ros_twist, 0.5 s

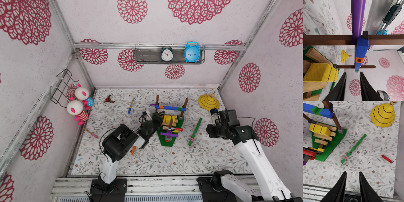R 249 -272 204, 49 6 -87, 13 -99 0, 29. L 395 -18 139, 80 -60 -2, 1 -2 100, 32. Camera -93 83 909, 62 -3 -79, -2 -100 2

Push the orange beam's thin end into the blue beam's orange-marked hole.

right_twist: {linear: {x: 0.000, y: 0.000, z: 0.000}, angular: {x: 0.00, y: 0.00, z: 0.00}}
right_gripper: {position: 0.030}
left_twist: {linear: {x: -0.009, y: 0.006, z: -0.005}, angular: {x: 0.02, y: 0.02, z: 0.00}}
left_gripper: {position: 0.032}
